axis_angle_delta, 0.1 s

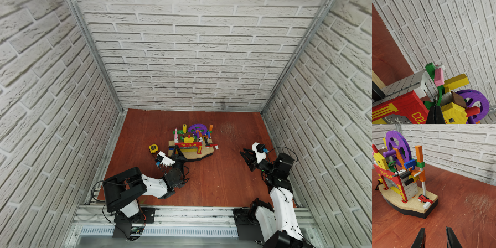R 266 -257 210, 75 62 -22, 64 -77 0, 25. L 288 98 206, 99 9 5, -1 -43 90, 0. Camera -107 56 915, 62 -1 -79, 1 -100 2

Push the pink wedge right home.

right position: 0.0 0.0 0.0; gripper: 2.5
left position: 0.1 0.1 0.6; rotation: -0.69 -0.42 -0.59 3.6
